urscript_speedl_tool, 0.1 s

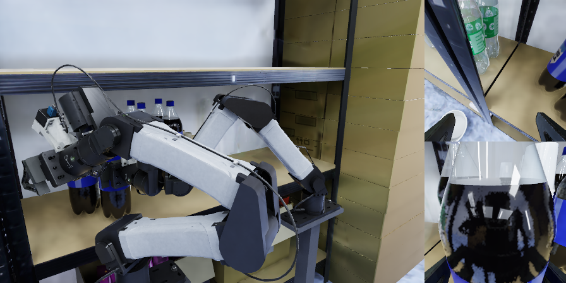R -275 274 776, -72 -3 69, 69 1 72, 91. L -331 220 554, -80 47 38, 43 1 90, 92. Camera 437, 0 26 97, 100 0 0

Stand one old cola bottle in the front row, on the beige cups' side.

speedl(in_tool([0.000, 0.000, 0.000, 0.00, 0.00, 0.00]), a=5) # right
rq_move(0) # right
speedl(in_tool([0.000, 0.000, 0.000, 0.00, 0.00, 0.00]), a=5) # left
rq_move(0) # left
